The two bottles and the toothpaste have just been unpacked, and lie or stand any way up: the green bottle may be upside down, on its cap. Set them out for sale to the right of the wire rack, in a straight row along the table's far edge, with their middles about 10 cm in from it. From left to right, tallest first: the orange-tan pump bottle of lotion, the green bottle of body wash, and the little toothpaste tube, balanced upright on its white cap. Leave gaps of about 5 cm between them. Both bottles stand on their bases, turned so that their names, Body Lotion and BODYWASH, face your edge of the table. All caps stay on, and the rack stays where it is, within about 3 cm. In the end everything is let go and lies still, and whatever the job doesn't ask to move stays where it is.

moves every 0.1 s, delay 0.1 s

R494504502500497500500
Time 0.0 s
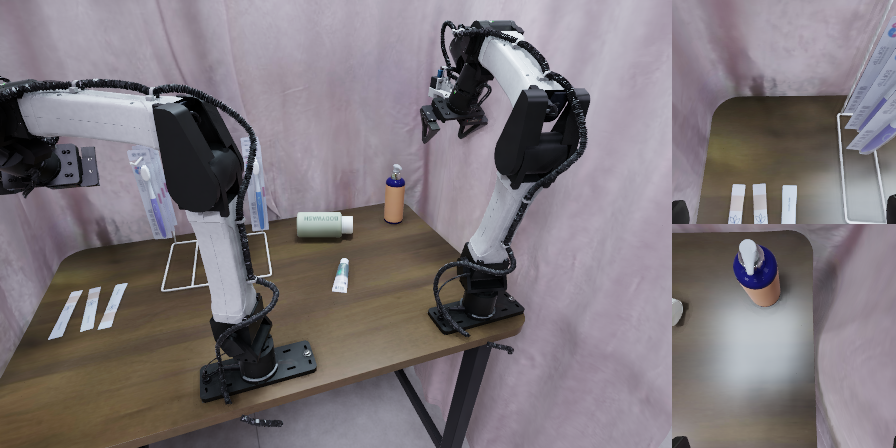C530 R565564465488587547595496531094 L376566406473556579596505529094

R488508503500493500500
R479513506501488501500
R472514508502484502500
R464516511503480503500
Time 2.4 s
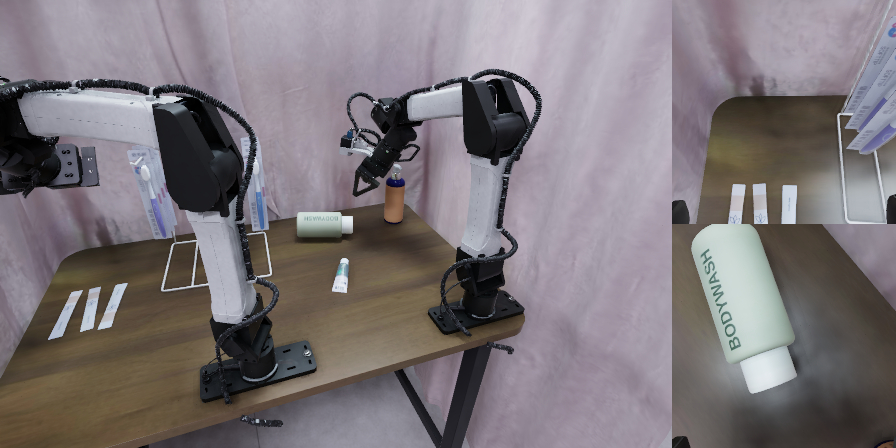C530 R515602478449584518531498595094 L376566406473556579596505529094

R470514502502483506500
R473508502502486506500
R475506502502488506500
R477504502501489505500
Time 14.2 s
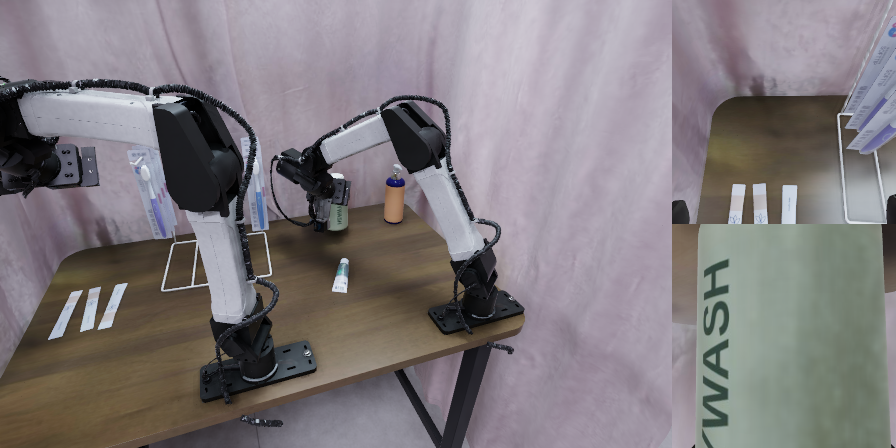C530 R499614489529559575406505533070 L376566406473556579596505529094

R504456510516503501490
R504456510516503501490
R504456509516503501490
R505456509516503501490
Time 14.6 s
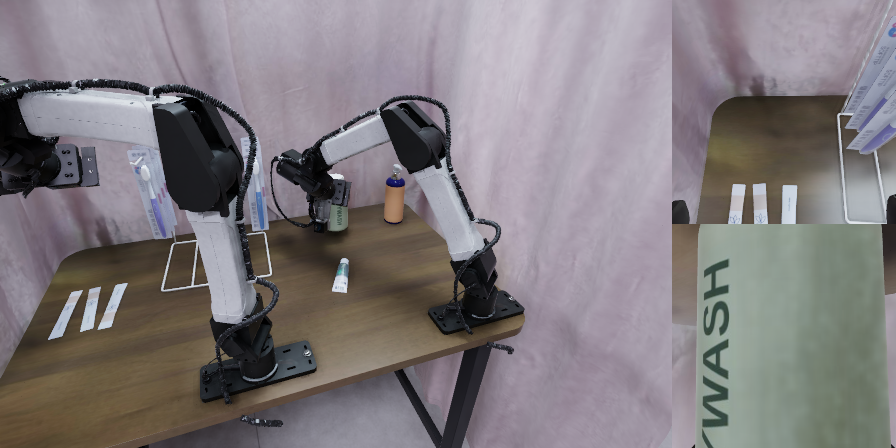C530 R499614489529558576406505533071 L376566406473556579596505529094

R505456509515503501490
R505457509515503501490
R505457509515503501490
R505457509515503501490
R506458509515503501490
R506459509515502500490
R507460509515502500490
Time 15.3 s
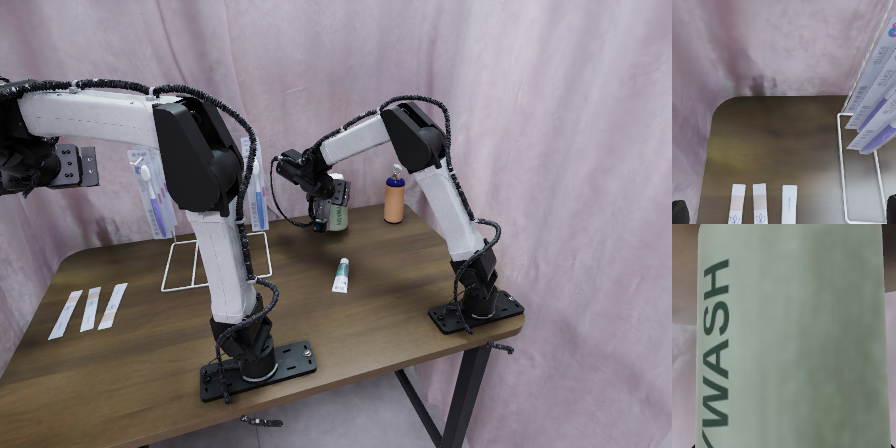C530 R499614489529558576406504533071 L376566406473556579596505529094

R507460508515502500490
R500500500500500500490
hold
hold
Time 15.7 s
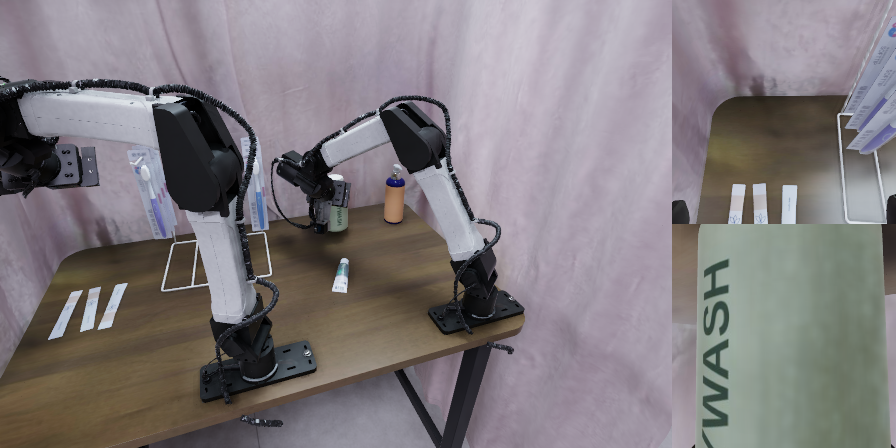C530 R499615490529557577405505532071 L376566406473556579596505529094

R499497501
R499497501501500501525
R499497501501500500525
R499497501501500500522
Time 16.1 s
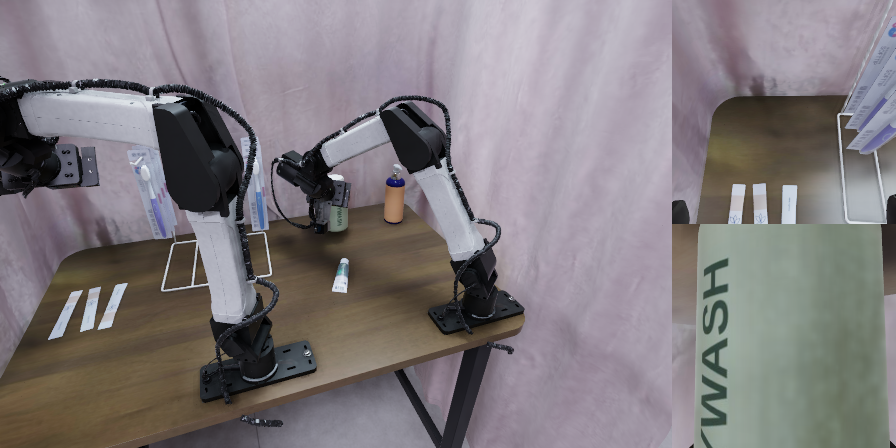C530 R499615490529557577405505532083 L376566406473556579596505529094

R500497501
R500497501
R500497501
R500496502
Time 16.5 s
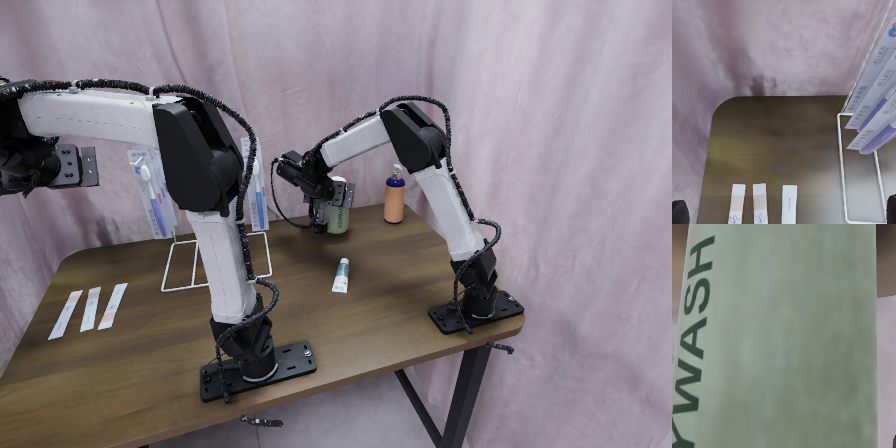C530 R499615489529558577405505532094 L376566406473556579596505529094

R500497501
R497493494501498500500
R493490486502496500500
R489485474502493501500
R488480465502491501500
R492470460503491504500
R497463461503493506500
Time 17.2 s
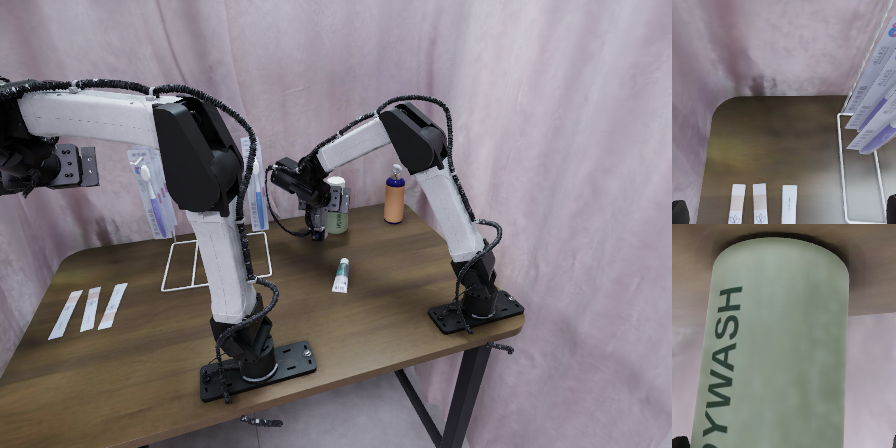C530 R494616481523558578403507524094 L376566406473556579596505529094

R503465468503496506500
R518468475501502504500
R533473479500507502500
R542474480499510501500
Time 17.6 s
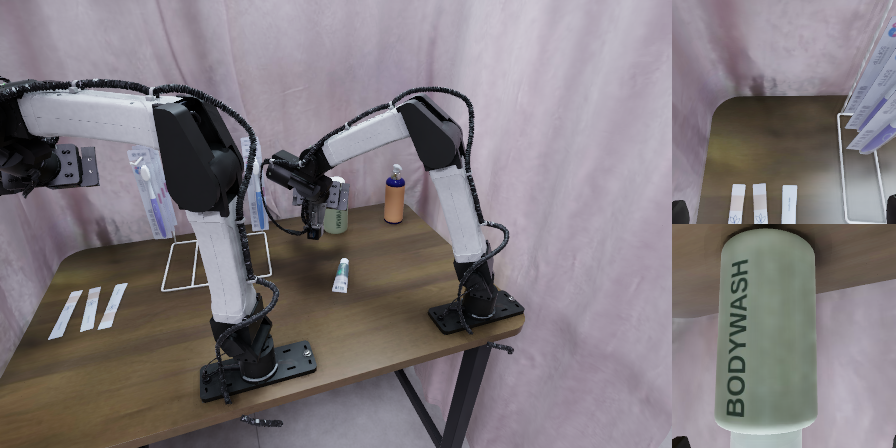C530 R493607471516558580402500519094 L376566406473556579596505529094

R548473484499512502500
R551472487499513503500
R552475491499513502500
R553480501499513502500
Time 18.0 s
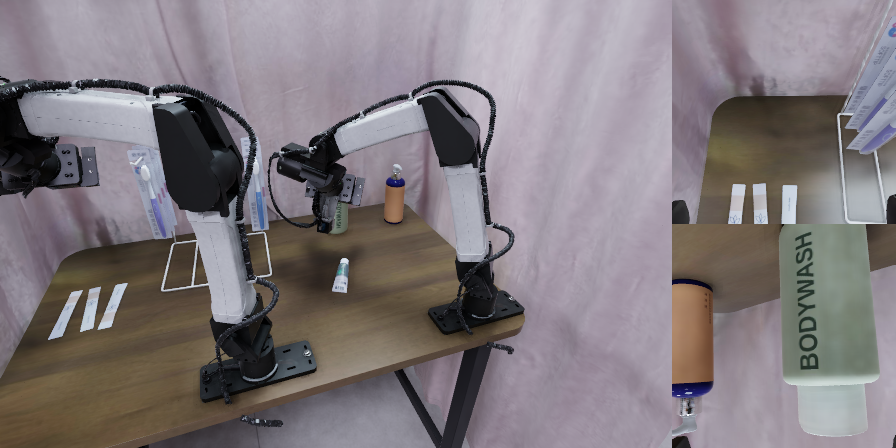C530 R503600467521559578404496529094 L376566406473556579596505529094

R555485512499513502500
R552489517499512502500
R544494523499510503500
R534497527499507503500
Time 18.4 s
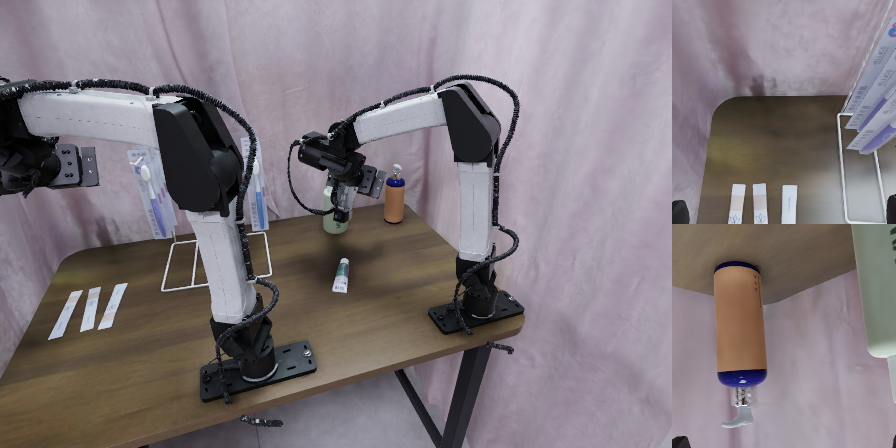C530 R518597471530561573410494542094 L376566406473556579596505529094

R526500528500505503500
R518501526501504503500
R512502521501502502500
R509504518501502501500
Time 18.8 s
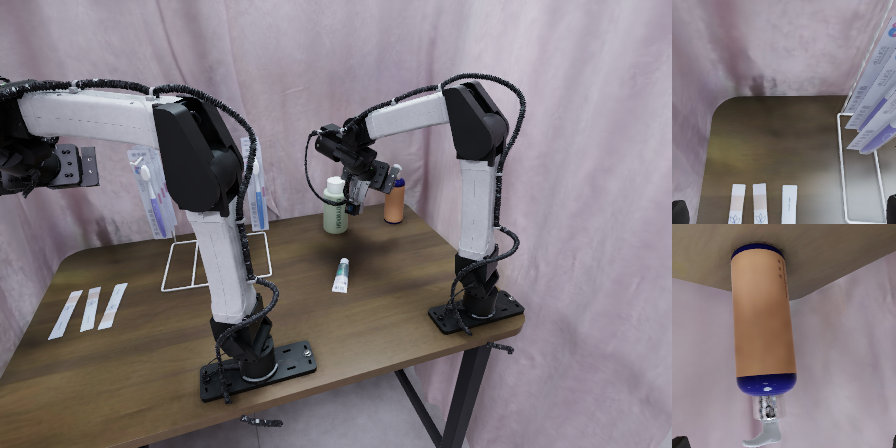C530 R526598479535563569414493550094 L376566406473556579596505529094

R508506516
R507507513
R507508511499501498500
R507508509
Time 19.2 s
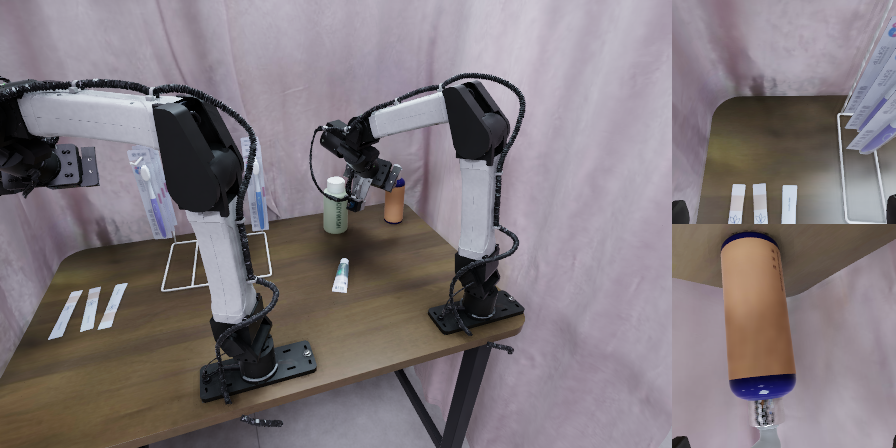C530 R528598483535563569415491551094 L376566406473556579596505529094

R508509509499502498500
R508507510499502498500
R509507510499503498500
R507505509
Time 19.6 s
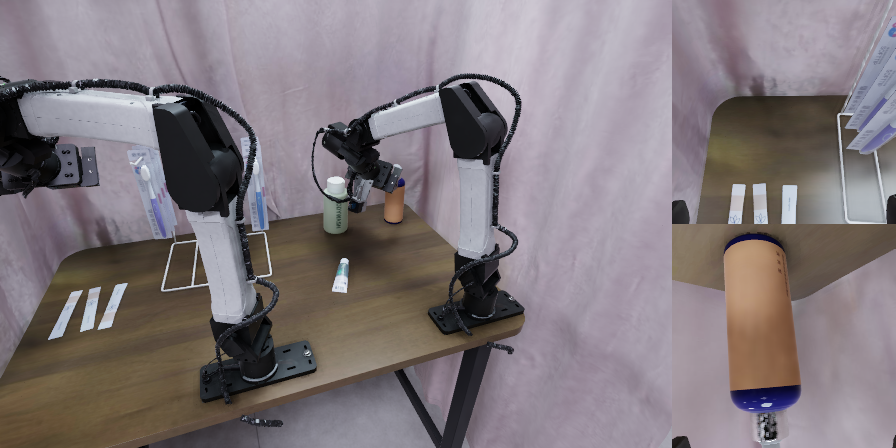C530 R530601485537564567416493553094 L376566406473556579596505529094

R505502507
R503498506
R502497505
R502497505
R503497506
R502497505
R502497505
R503497505
R503497506
R502497505
R502497505
R502497505
R503497505
R502497505
R502497505
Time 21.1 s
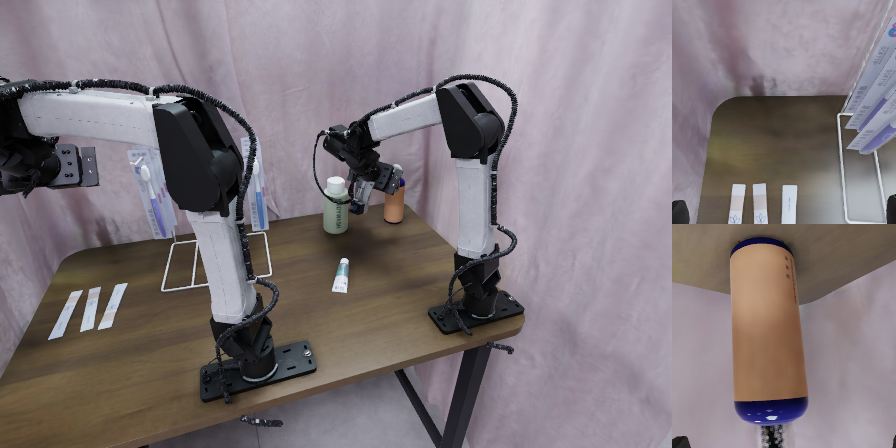C530 R531602485538565566416494554094 L376566406473556579596505529094

R501497505
R501497505
R501497505
R501497505
R501497505
R501497504
R500498503
R500499502
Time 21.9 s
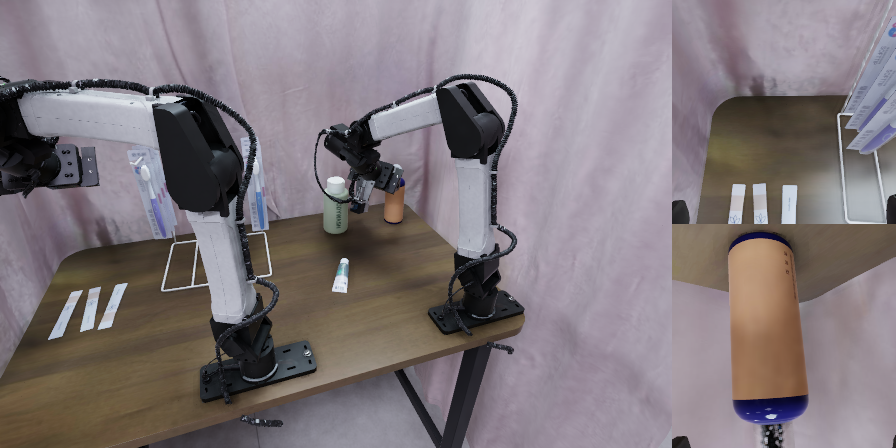C530 R531602486538564566416494554094 L376566406473556579596505529094

hold
hold
R504501504500502499491
R508503507500503499491
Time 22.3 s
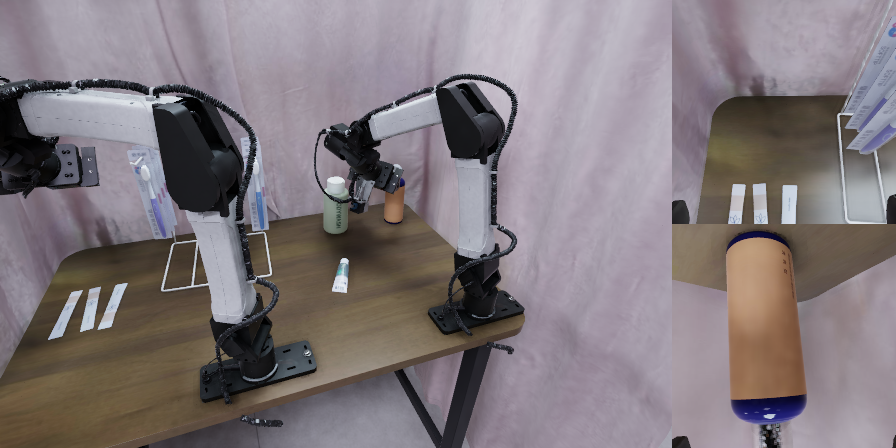C530 R531602486538564566416494554092 L376566406473556579596505529094

R513505511499505499494
R515506512499506499500
R516508514499506498500
R516510514498506498500
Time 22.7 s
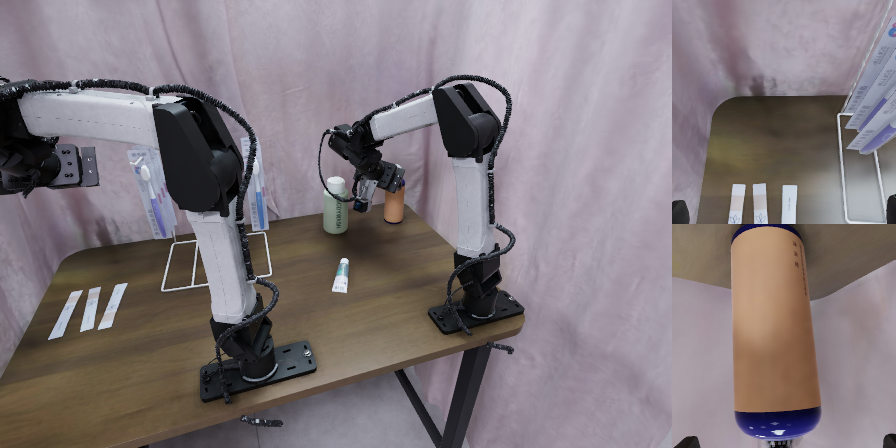C530 R535604490543565563419495559085 L376566406473556579596505529094

R516511514498506498500
R514509513499506498500
R509506510499504499500
R507505508499503499500
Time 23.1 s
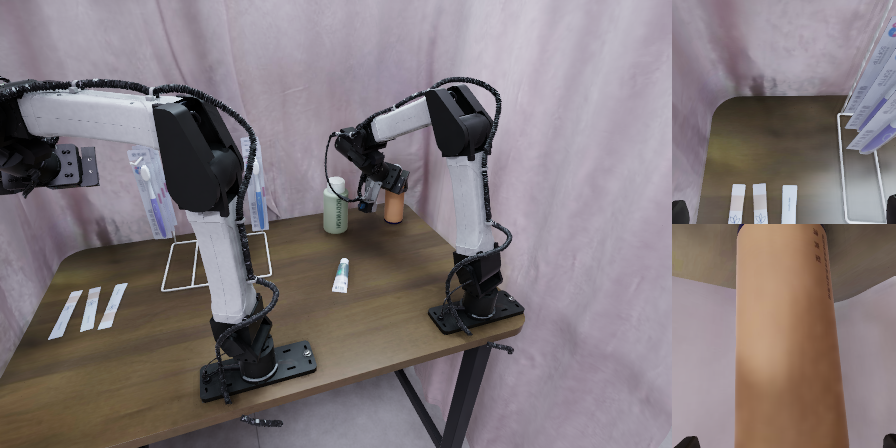C530 R541608495548565559424498565085 L376566406473556579596505529094

R506504506
R507504506499503499500
R506504504
R505504504
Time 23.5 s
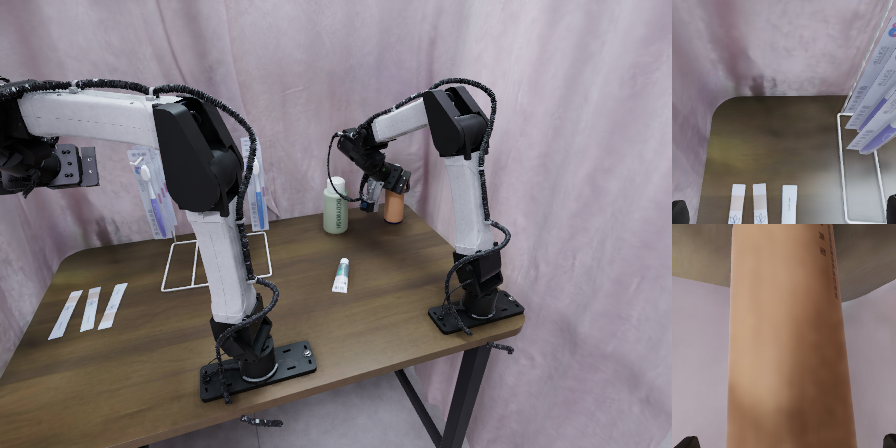C530 R543609497550565557426499567085 L376566406473556579596505529094

R506504503499502499500
R506505504
R504504503
R502502501
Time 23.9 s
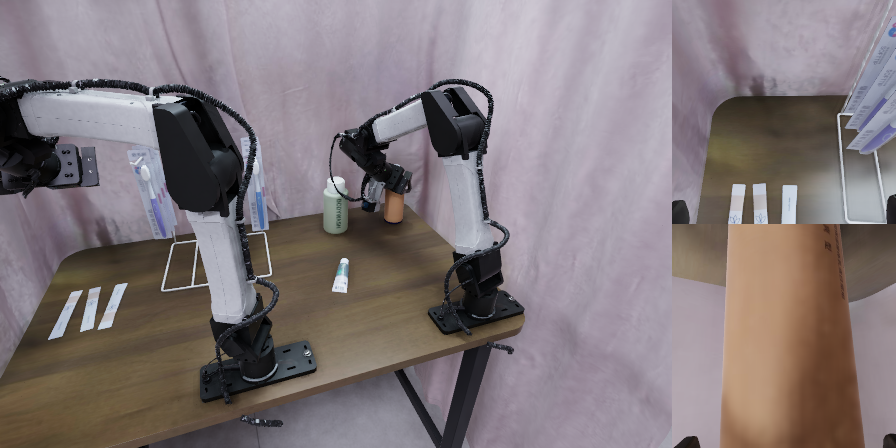C530 R545610499552565555427500568085 L376566406473556579596505529094

hold
hold
hold
R500501500500501500460
R500501500500501500460
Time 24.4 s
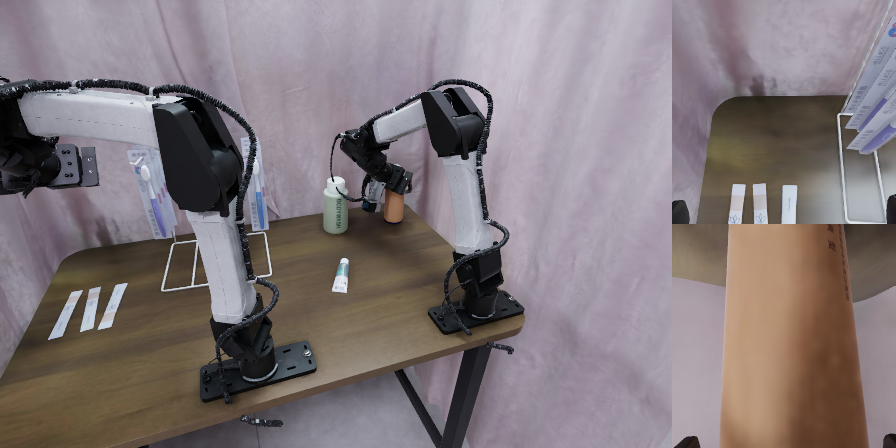C530 R545610499552565555427500569076 L376566406473556579596505529094

R500501499500501500460
R500501499500501499460
R500501499499501499460
R500500499500500500460
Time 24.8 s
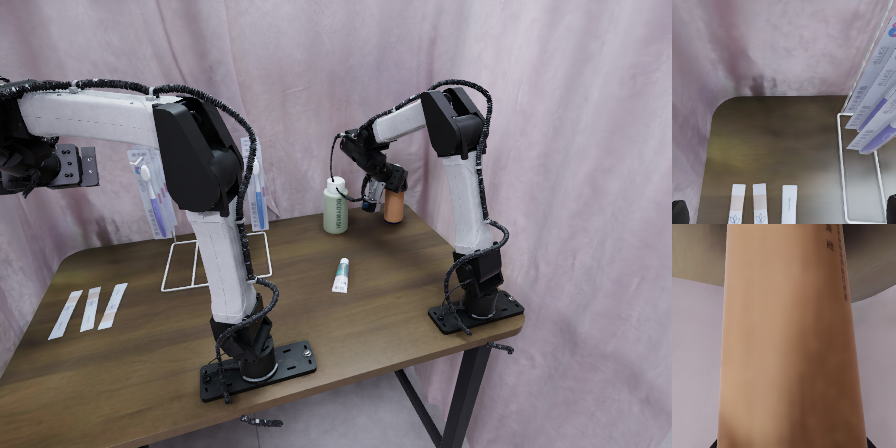C530 R545610499552565555427500569056 L376566406473556579596505529094

R501491500501501499490
R501481500
R503465501503502499490
R504451501505502499490
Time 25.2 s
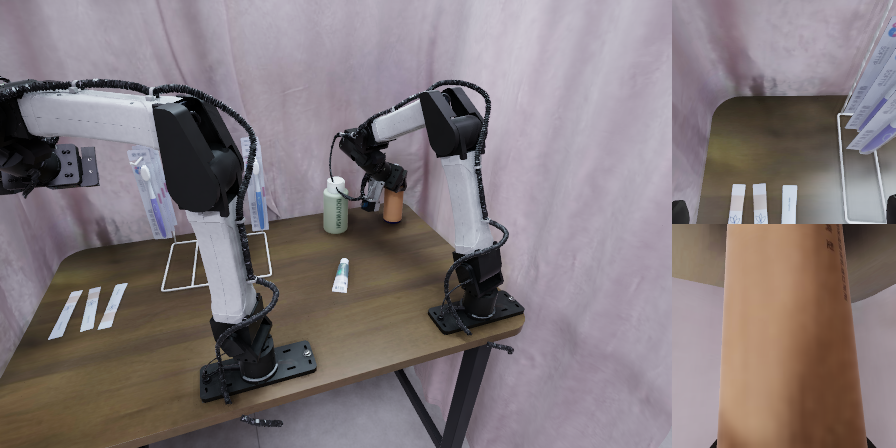C530 R544610500551566555427500568056 L376566406473556579596505529094

R511451493507508502490
R516455484507514507490
R521465476507519510490
R522469472508522514490
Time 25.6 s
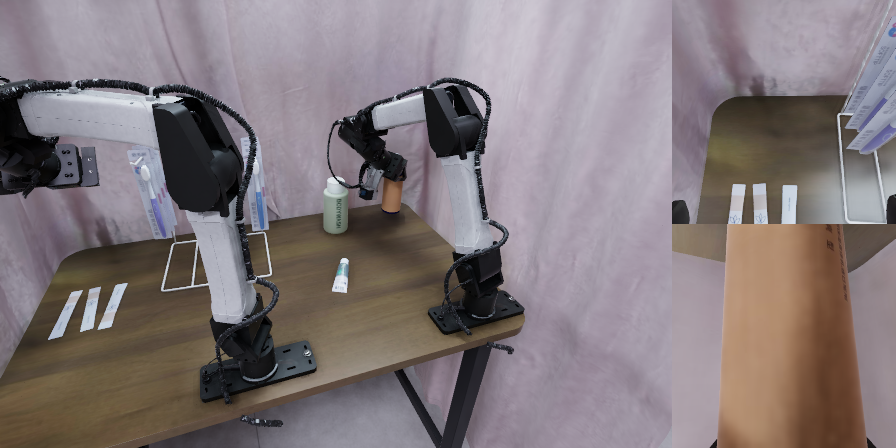C530 R544602500552567553431496572056 L376566406473556579596505529094

R520473471510524516490
R518473471511525517490
R515474471511526517490
R513476472511526517490
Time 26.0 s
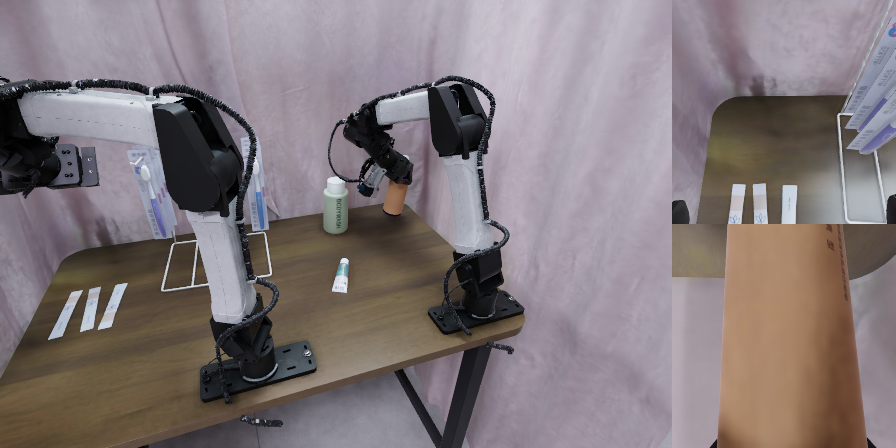C530 R548602494553573544449486585056 L376566406473556579596505529094

R511476478510520513490
R510477479509519512490
R510477481509518511490
R510478481509517511490
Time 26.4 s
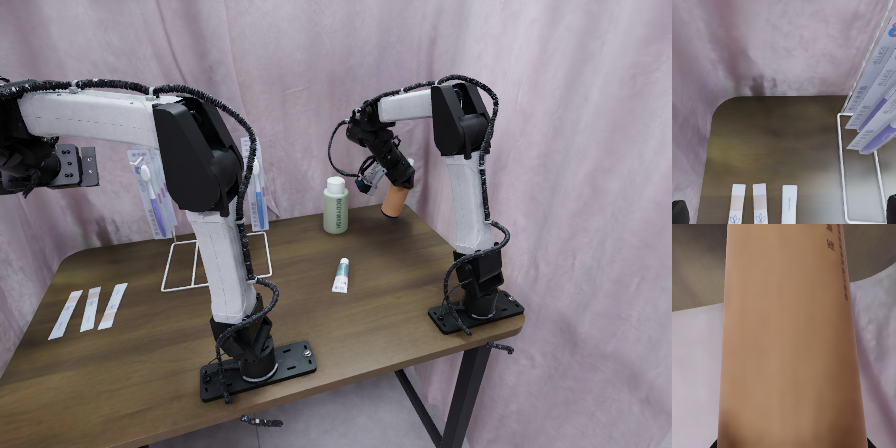C530 R549602489552578536468478592056 L376566406473556579596505529094

R509477484508513508490
R508477484508512508490
R508479483507513507490
R508481482506514507490
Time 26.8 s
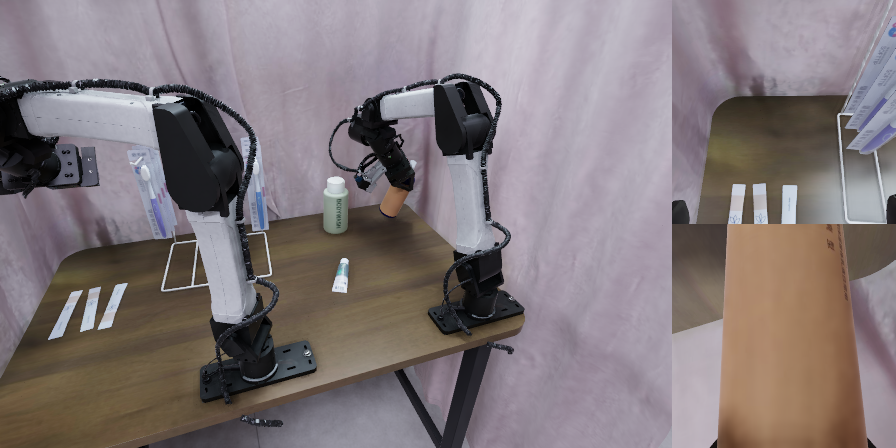C530 R549602487549580533480473594056 L376566406473556579596505529094

R509482481506514507490
R508481483505512506490
R509480486505509504490
R509480488505506503490
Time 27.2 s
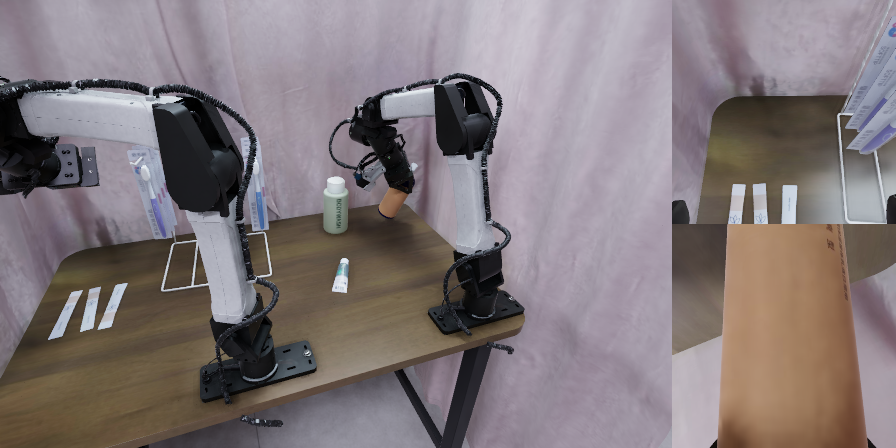C530 R549603484548582530491471595056 L376566406473556579596505529094

R509479490505504502490
R509479490505503501490
R509479490504503501490
R509480490504503501490
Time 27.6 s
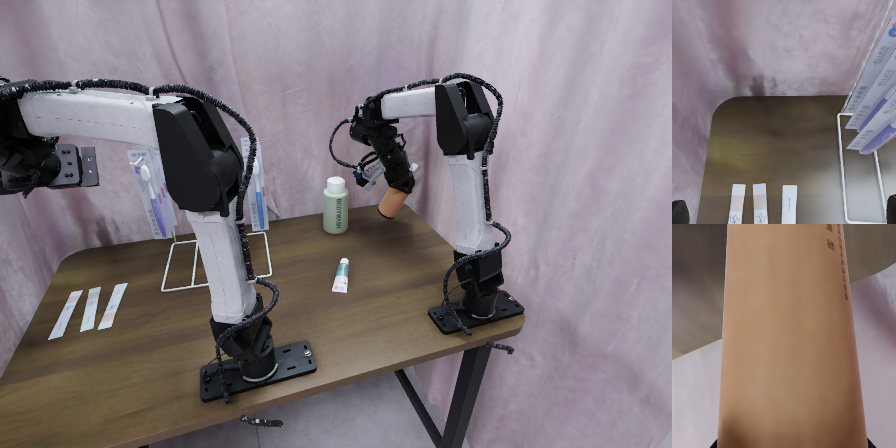C530 R549602484548583529493470595056 L376566406473556579596505529094

R509480491504503501490
R509480491504503501490
R509480491504503501490
R509480491504503501490
R509480491504503501490
R508482491504502500490
R506487493503502500490
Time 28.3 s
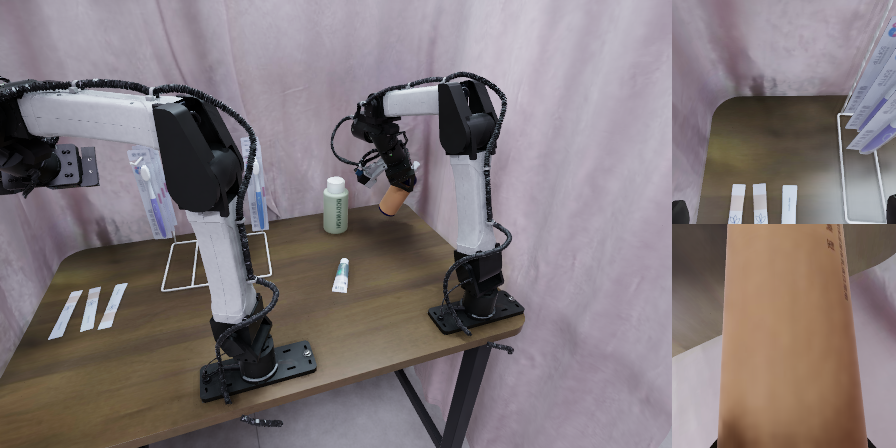C530 R550600483547583530495468595056 L376566406473556579596505529094

R504495496
R503500499
R502501500
R502501500
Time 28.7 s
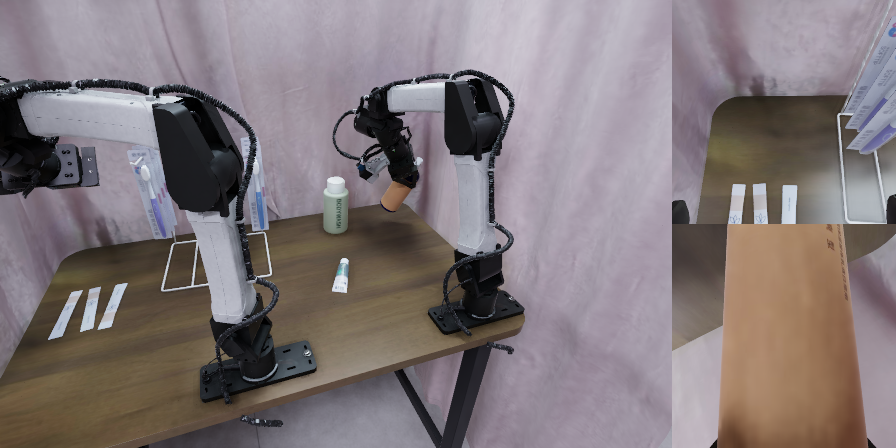C530 R551597482546583531497467594056 L376566406473556579596505529094

R502501500
R501501500
R502501500
R502501500
R501501500
R502501500
R502501500
R502501500
R500504494500506502490
R499506488501513506490
R497508483501519510490
R495509479501522513490
R493509478501524514490
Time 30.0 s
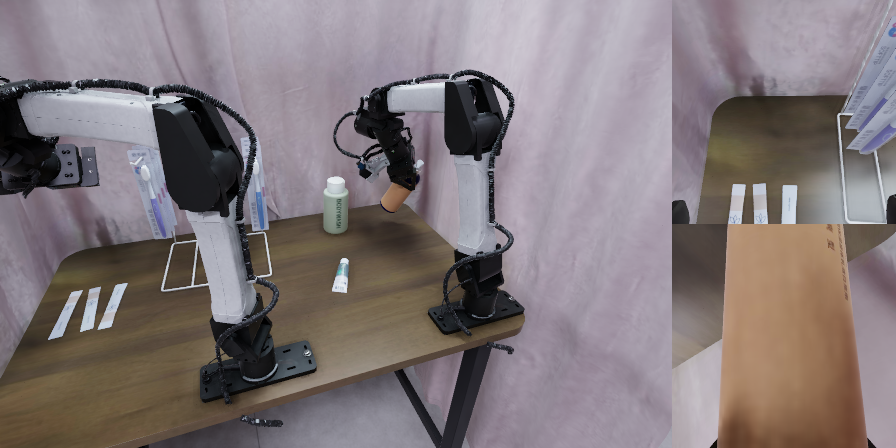C530 R551598479546585527510465593056 L376566406473556579596505529094

R492508477501525515490
R490507478500526515490
R489507478500526514490
R487506478499527514490
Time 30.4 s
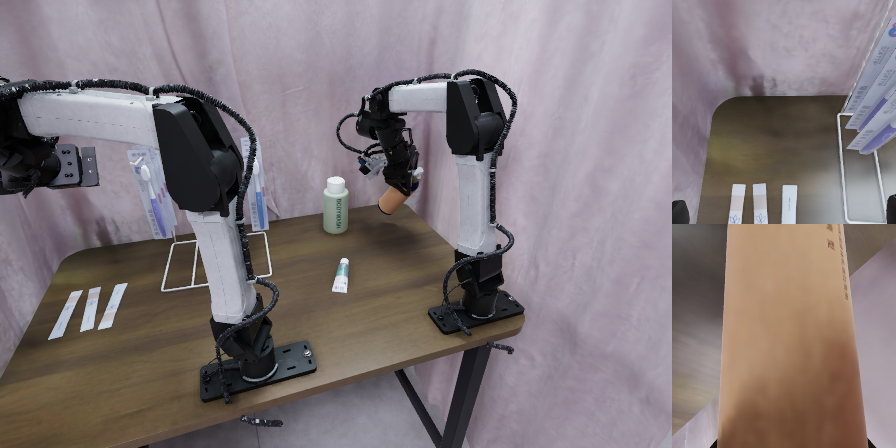C530 R550600474540590519535466587056 L376566406473556579596505529094

R486506478498527514490
R484505479498527514490
R482504479497527514490
R480503480497527514490
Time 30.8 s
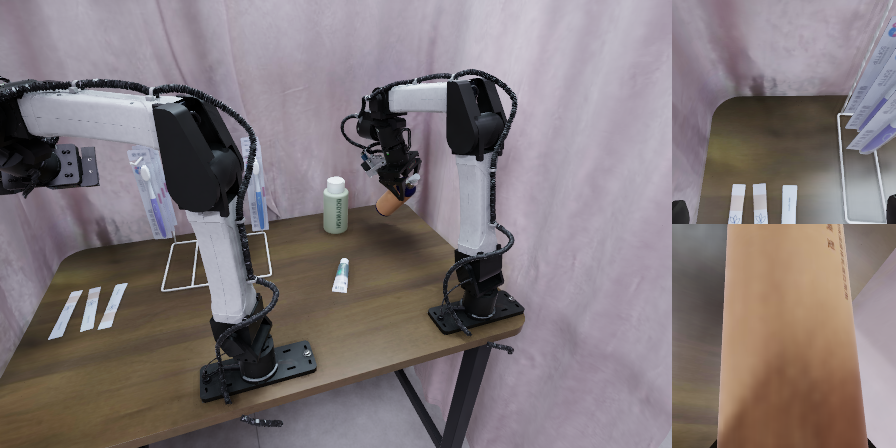C530 R547602469533594510560471574056 L376566406473556579596505529094

R479502481496526514490
R477501482496526514490
R476500483495527514490
R475498484494527514490
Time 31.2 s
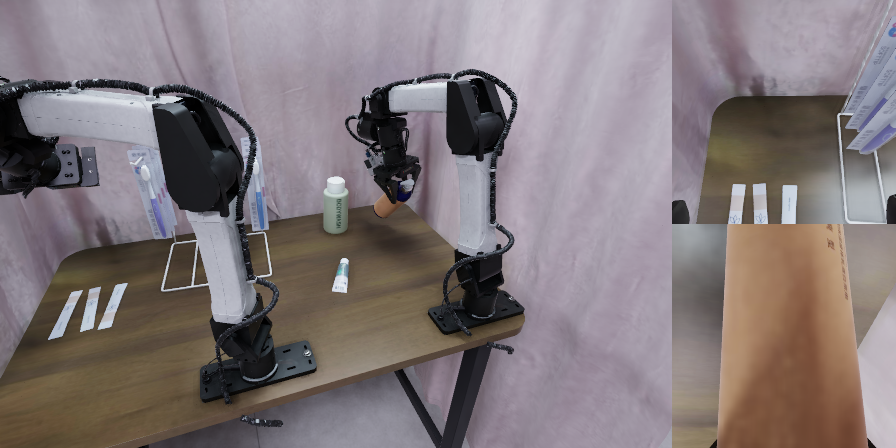C530 R543603465524597501580480556056 L376566406473556579596505529094

R474497485494527514490
R473496486493526514490
R472496487493526514490
R472496487492526514490
